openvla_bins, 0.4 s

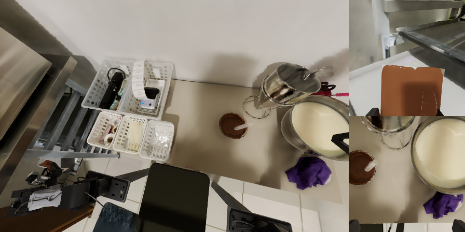R 373 54 221, 18 -10 98, 97 17 -16, 92. L -841 345 790, -58 -68 45, 78 -62 8, 52. Camera 566, -10 -34 -94

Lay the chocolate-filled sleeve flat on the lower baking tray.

128 128 128 128 128 128 255 124 107 162 108 143 110 134
